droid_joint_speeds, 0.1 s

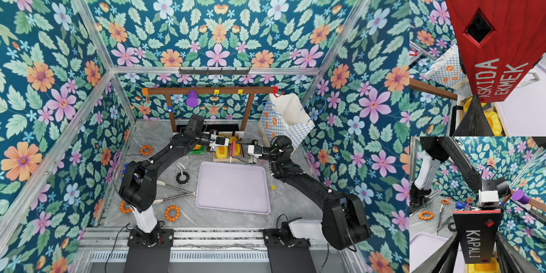R joints 16 76 44 35 -66 -28, 284 -63 304, 13 99 0, 86 -11 50, 60. L joints -29 100 81 -9 57 60, 339 -39 269, 1 -95 -30, -82 17 -55, 0. Camera -127 72 901, 63 -1 -78, 0 -100 1

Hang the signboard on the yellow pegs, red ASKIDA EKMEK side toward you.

[0.01, 0.00, 0.02, -0.03, -0.04, 0.00, 0.41, 0.00, 0.00, 0.01, -0.01, -0.01, 0.00, 1.00]
